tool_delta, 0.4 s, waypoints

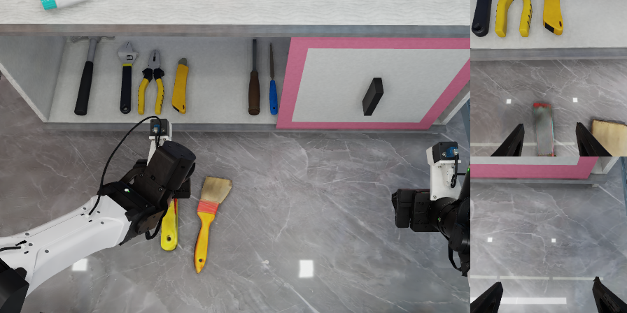R 337 758 262, 0 82 57, 100 0 0, 92. L -138 801 346, 1 74 67, 100 0 -1, 54. Camera 879, -1 91 42, 100 1 0

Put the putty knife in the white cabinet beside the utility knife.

R500500500500500500501 L420497459504499495505
